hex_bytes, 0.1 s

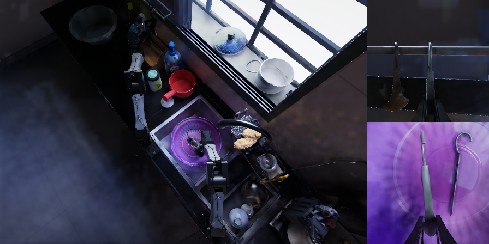R 107 1230 231, -20 98 9, 56 4 83, 17. L -171 788 928, 67 -33 66, 70 -2 -71, 10. Camera 1101, 0 94 34, 100 0 0

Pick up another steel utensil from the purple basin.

7FA7FA80180E7FA802DF8800800800800800800F23
